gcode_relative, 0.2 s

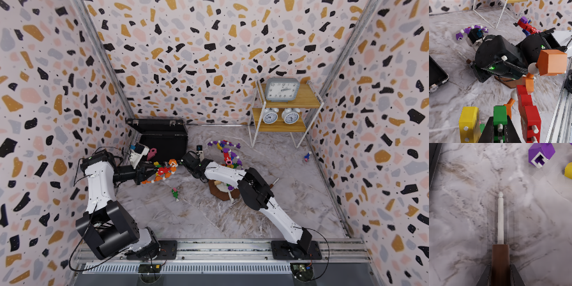R 417 119 27, 70 -2 -72, 1 -100 4, 15. L 255 288 240, 42 -79 -44, -72 -59 38, 11. Camera -129 62 879, 64 -2 -77, 0 -100 2

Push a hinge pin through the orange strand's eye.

T1 G91 G1 X-0.2 Y-0.3 Z-0.7 A0.2 B0.1 C0.0 S0.0
T2 G91 G1 X0.0 Y0.0 Z0.0 A0.0 B0.0 C0.0 S0.0
